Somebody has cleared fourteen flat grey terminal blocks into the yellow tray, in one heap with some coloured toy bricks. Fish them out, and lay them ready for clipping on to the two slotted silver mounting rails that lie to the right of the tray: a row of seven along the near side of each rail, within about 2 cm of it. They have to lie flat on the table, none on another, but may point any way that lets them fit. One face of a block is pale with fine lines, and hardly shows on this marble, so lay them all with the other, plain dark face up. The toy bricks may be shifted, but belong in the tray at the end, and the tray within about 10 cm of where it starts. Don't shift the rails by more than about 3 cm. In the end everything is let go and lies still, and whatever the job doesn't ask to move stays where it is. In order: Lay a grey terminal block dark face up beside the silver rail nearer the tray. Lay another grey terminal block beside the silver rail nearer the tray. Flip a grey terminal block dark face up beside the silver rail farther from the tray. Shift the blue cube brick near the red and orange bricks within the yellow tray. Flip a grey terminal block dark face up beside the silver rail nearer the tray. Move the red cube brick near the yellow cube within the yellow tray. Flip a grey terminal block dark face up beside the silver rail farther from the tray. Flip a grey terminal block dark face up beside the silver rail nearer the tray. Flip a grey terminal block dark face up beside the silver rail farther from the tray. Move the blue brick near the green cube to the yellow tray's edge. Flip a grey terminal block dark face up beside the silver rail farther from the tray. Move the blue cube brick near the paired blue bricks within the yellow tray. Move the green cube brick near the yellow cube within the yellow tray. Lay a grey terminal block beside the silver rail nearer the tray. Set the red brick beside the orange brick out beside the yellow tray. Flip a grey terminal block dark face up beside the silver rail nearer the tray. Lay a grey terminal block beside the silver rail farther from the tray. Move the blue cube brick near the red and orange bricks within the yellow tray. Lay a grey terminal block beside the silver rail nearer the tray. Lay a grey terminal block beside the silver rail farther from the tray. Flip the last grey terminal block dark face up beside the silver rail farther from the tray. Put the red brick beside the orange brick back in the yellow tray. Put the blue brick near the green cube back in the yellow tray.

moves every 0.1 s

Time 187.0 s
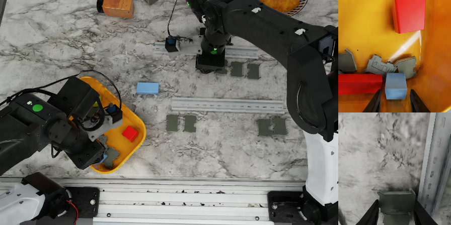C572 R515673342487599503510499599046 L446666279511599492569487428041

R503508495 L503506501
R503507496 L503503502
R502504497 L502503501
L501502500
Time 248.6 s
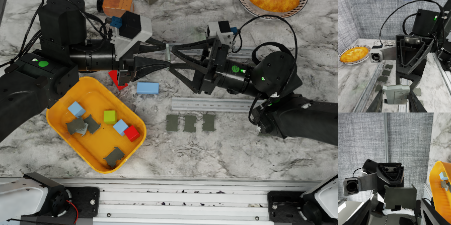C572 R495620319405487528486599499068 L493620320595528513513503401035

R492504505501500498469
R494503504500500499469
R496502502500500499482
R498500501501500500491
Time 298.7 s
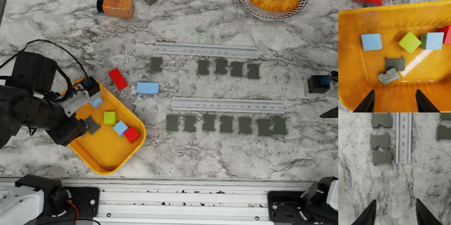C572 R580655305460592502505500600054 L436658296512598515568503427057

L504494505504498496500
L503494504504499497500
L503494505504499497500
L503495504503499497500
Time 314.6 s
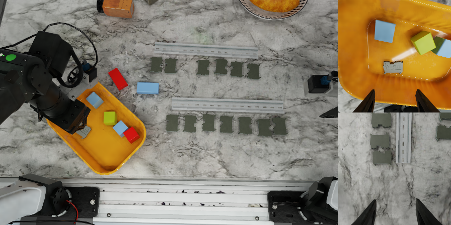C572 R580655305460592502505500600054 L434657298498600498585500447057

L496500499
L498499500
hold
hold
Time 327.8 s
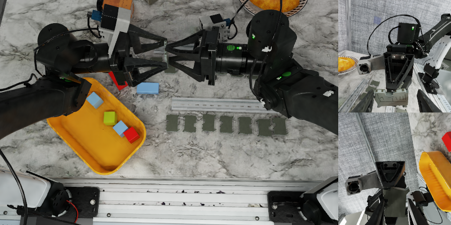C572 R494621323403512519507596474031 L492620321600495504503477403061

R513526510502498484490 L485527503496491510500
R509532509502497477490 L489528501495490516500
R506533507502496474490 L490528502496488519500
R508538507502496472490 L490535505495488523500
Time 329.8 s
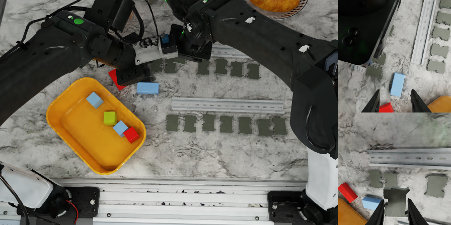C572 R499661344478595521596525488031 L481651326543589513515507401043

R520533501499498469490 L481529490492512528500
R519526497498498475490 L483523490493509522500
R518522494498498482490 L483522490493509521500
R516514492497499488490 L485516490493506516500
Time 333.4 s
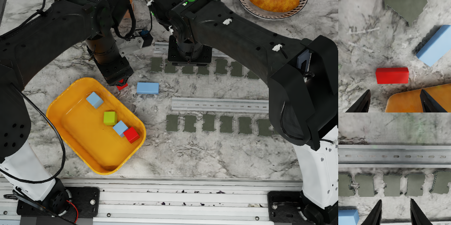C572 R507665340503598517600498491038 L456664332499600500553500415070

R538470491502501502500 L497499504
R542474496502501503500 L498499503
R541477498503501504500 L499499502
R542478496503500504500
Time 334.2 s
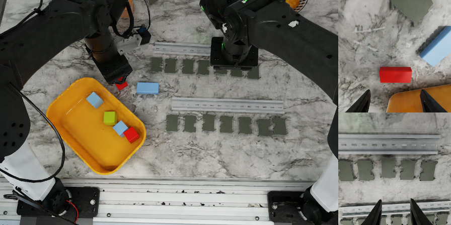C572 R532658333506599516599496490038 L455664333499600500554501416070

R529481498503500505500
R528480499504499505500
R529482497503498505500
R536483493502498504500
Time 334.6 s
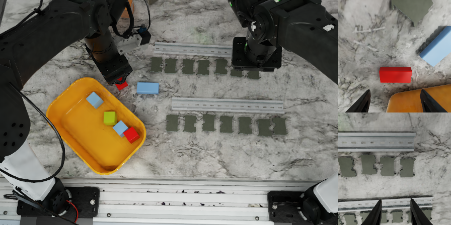C572 R543656331505599516599497489038 L455664333499600500554501416070

R528483496503499504500
R528482496503499504500
R530483493502498504500
R538483491502498504500
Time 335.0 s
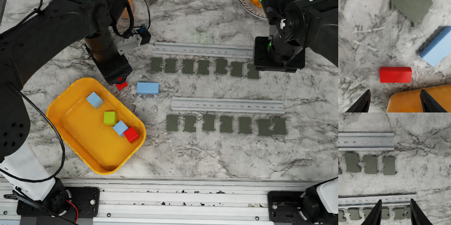C572 R554653330504598517599498489038 L455664333499600500554501416070

R530484493502499504500
R528484493502498503500
R529485491502497503500
R534486490502498503500
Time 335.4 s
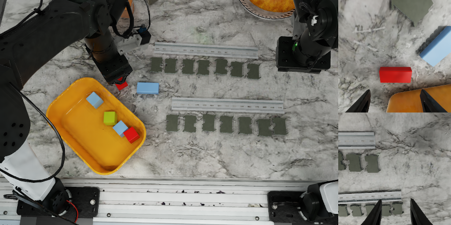C572 R565651327504598517599498489038 L455664333499600500554501416070

R529486491502499503500
R523486493502498503500
R518488494502497504500
R517489494502497504500
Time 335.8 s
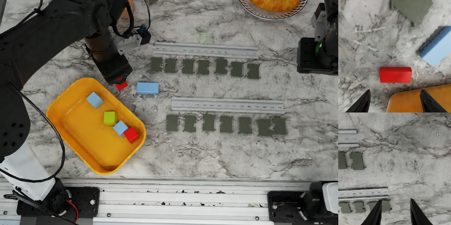C572 R574649325504599517599498488038 L455664333499600500554501416070

R516488494503498504500
R511489495503498503500
R508489495503498503500
R507490496503499503500
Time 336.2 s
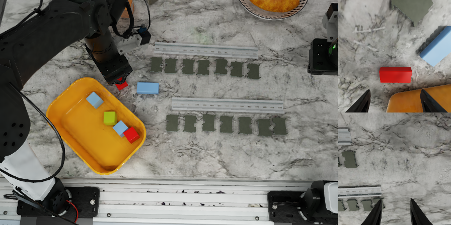C572 R579648324504598517599498490038 L455664333499600500554501416070

R507490496502499503500
R507490496503500503500
R506490497503500504500
R504490498503500504500
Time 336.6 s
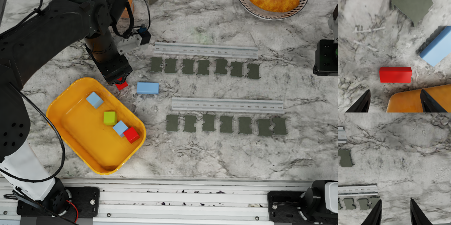C572 R582648323504599516599498490038 L455664333499600500554501416070

R501490498503500504500
R498490499503500503500
R498490500504500503500
R498490500504500503500
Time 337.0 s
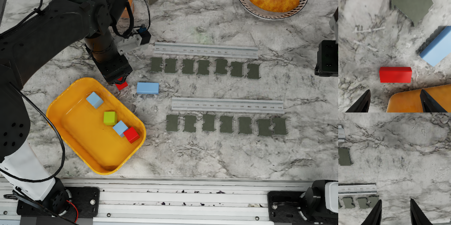C572 R582647323503599516600498491038 L455664333499600500554501416070

R498490501504500503500
R498491501503501503500
R499495501
R499497501
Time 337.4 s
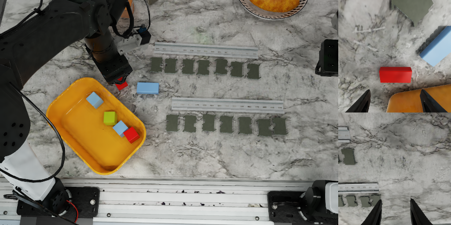C572 R581646322501598518600501490038 L455664333499600500554501416070

R500497502
R500497502
R501497502
R501497502
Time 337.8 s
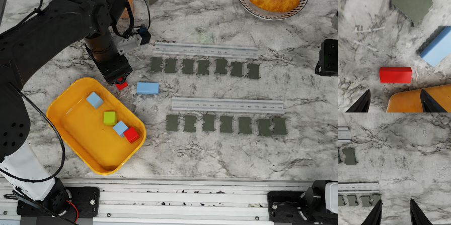C572 R581646322500598518600502490038 L455664333499600500554501416070

R501498502
hold
hold
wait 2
L499510499499501504500
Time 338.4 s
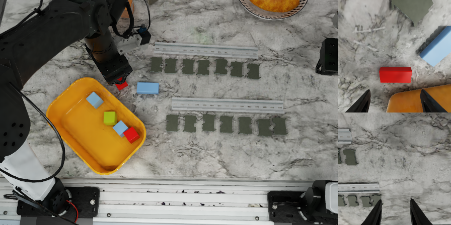C572 R581645323500598519600502490038 L455664333499600500554501416070

L498517498497502507500
L498520498497503508500
L498519498498502506500
L500513499500502504500
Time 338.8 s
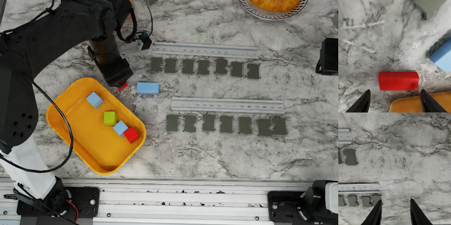C572 R581645323500598519600502490038 L454670333493600497554501416070

L501511498
L502511498
L503509497
L503508498
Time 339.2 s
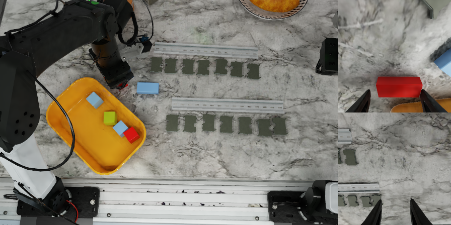C572 R581645323500598519600502490038 L453673333493600497554501416070

L503509498
L502510498
L502509497
L502506497
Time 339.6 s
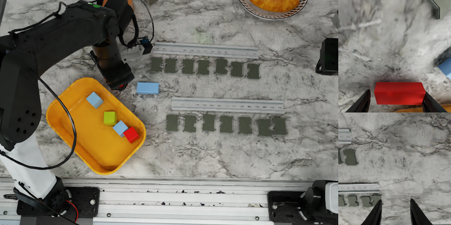C572 R581645323500598519599502490038 L453675333493600497554502416070

L502503498
L502501498
L502501497
L502501497
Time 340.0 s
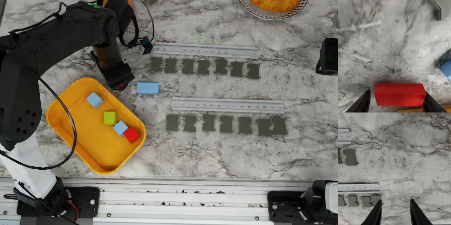C572 R581645323500598519599502490038 L454675333493600498553502415070

L502501497
L501501498
hold
hold
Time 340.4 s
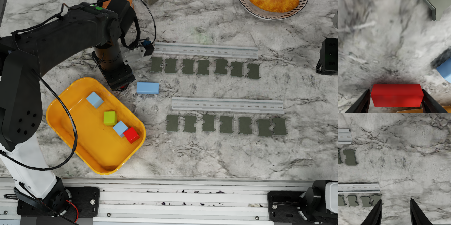C572 R581645323500598519599502490038 L454675332492600497553502415070

hold
L500500500500500500480
L500500499500500500480
L500500499500500500488
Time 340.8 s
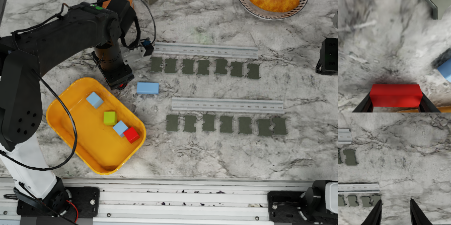C572 R581645323500598519599502490038 L454675332492600498553502415058

L500500499500500500492
L501500499500500500492
L500500499500500500492
L501490499
L501480500
L501460500
L502441502
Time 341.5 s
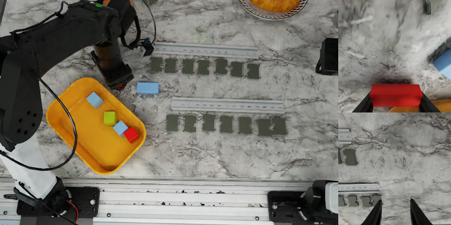C572 R581645323500598519599502490038 L454672332491599496552501415058

L499425499501500500490
L495417492
L484433475
L475452463497500502490
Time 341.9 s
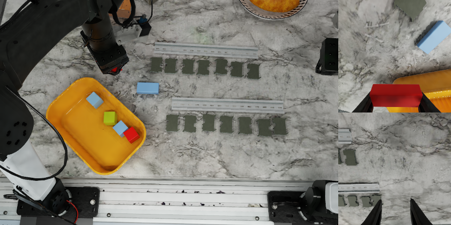C572 R581645323500598519599502490038 L454652332492600499552503415058

L469467455496500503490
L467481456496500503490
L466489460
L466495462
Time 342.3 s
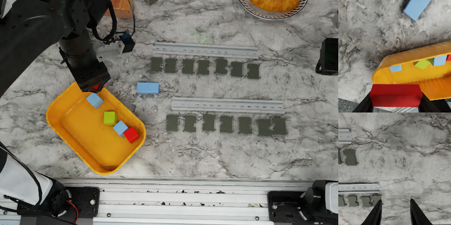C572 R581645323500598519599502490038 L445648318489599494552500415058

L476494475
L480502480
L482511483503501500490
L478520477
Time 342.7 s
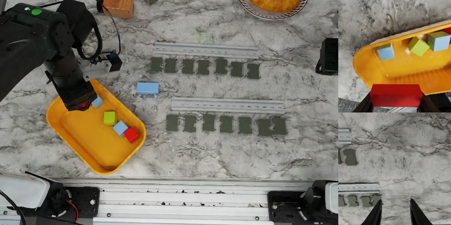C572 R581645323500598519599502490038 L437652308488599491552499415058

L484511488503501500490
L487514495505501500490
L489521498505501500490
L486532492504501500490
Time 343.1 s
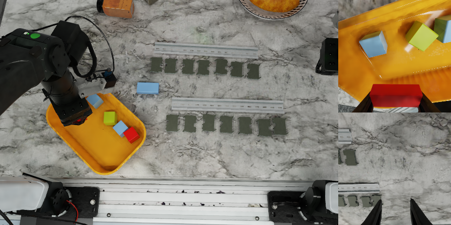C572 R581645323500598519599502490038 L433660302487599489552498415058

L490521497504500500490
L493518504506501499490
L494519508507501499490
L493522504506500499490
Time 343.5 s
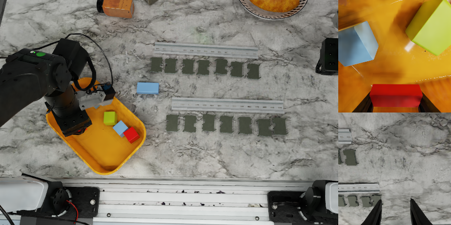C572 R581645323500598519599502490038 L430669298486598489551498414058

L493520503505500499490
L495513507506500499490
L496510508505500499490
L497504508504500499490
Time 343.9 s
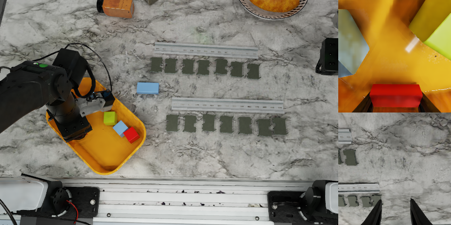C572 R581645323500598519599502490038 L429674297487599491551499414058

L497502507503500500490
L497502507503500500514
L497502507503499500511
L498501506503499500508
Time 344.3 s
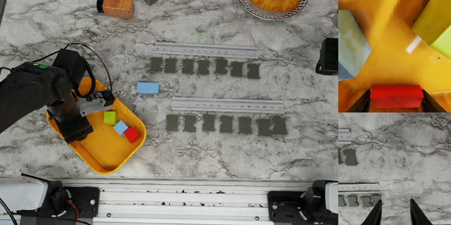C572 R581645323500598519599502490038 L429675298487599492551500414069

L498499505
L498499505
L498499504
L500495503
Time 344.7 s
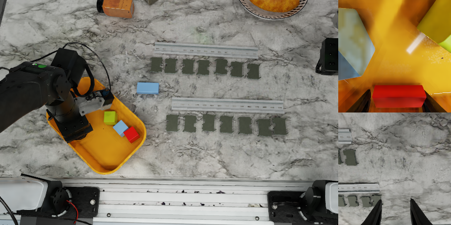C572 R581645323500598519599502490038 L428675299487599493552501414069

L501491503
L501484503
L503478504
L507471504
L510467503
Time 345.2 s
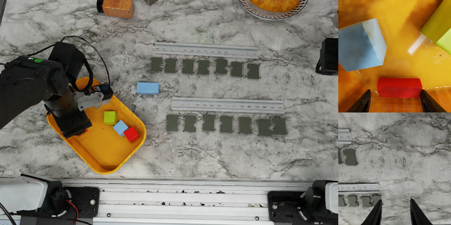C572 R581645323500598519599502490038 L429671302487599495552503415069

L522461506499506498500
L533457509498512497500
L539461510498515497500
L539470508496515497500
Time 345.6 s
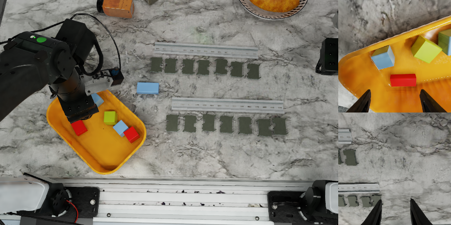C572 R581645323500598519599502490038 L438659309488599502542506409069

L538479505494514497500
L527485500494510497500
L529489503496511497472
L533491505496512497472
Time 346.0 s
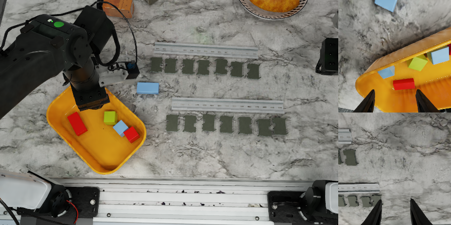C572 R581645323500598519599502490038 L447655313490599501531504405050

L542492510497515496483
L534494507497512496500
L533495507498512496500
L536497509498513496500
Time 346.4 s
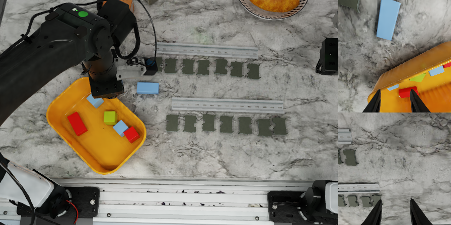C572 R581645323500598519599502490038 L457655317492600502520503402041

L544498514498515495500
L536498508498512496500
L531503506498512496500
L527507504498511496500
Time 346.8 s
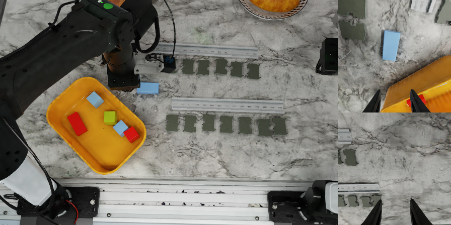C572 R581645323500598519599502490038 L466656322494600502508503400041

L528509507499511496500
L527509506499510495500
L525506505499509495500
L523503504500508495500
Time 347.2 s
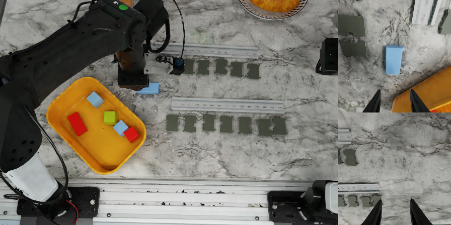C572 R581645323500598519599502490038 L471661324496600502500502400041

L520500502500507496500
L515501499499505497500
L512503498499503497500
L511505497498503497500
